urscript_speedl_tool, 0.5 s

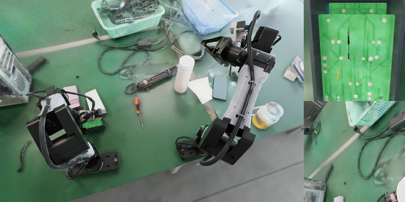R 210 517 515, -65 32 69, 56 81 15, 42. L -282 827 329, 20 98 7, 24 2 -97, 71. Camera 865, 2 88 48, 100 -2 0

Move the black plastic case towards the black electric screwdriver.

speedl(in_tool([0.000, 0.000, 0.000, 0.00, 0.00, 0.00]), a=5) # right
rq_move(141) # right
speedl(in_tool([0.000, 0.000, 0.001, 0.00, 0.00, 0.00]), a=5) # left
rq_move(176) # left
